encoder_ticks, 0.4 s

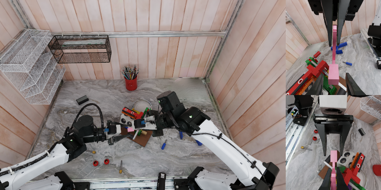R joints 39 65 71 -49 -32 -57, 188 -47 272, 11 79 -61, 93 14 35, 7. L joints -40 60 32 18 37 27, 196 9 225, 19 -96 -18, -94 -13 -33, 37. Camera -115 -55 858, 63 -1 -77, -3 -100 -1
2488,2783,2855,1492,1682,1401,7,1589,2733,2414,2250,2472,2361,37

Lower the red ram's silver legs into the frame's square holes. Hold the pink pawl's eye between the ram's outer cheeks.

2489,2780,2857,1489,1679,1402,0,1585,2737,2417,2260,2464,2360,38
